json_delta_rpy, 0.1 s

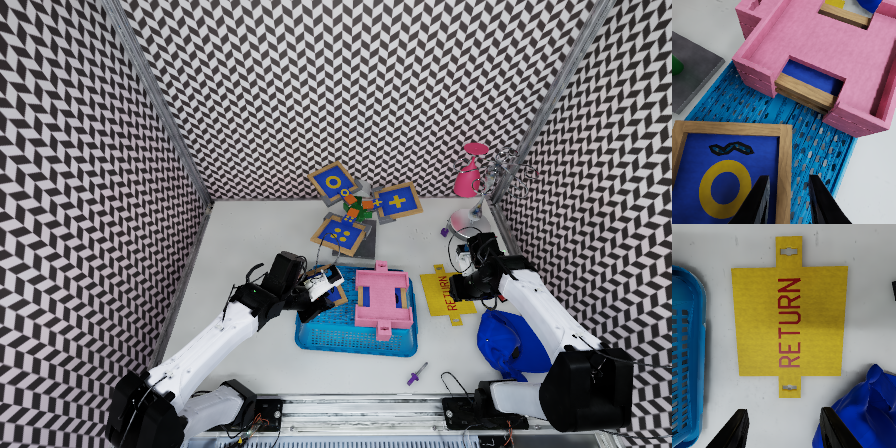R 276 -288 114, 25 2 -97, 6 -100 0, 51. L 236 88 163, 28 -63 -72, -91 -41 0, 30. Camera -107 58 905, 63 1 -78, -1 -100 -1

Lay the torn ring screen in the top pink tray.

{"right": {"position": {"x": 1.1, "y": 0.9, "z": 1.6}, "rotation": {"roll": 0.5, "pitch": -0.3, "yaw": 0.0}, "grip": 0.55}, "left": {"position": {"x": 0.4, "y": 1.6, "z": -4.5}, "rotation": {"roll": 0.1, "pitch": 0.2, "yaw": -0.3}}}
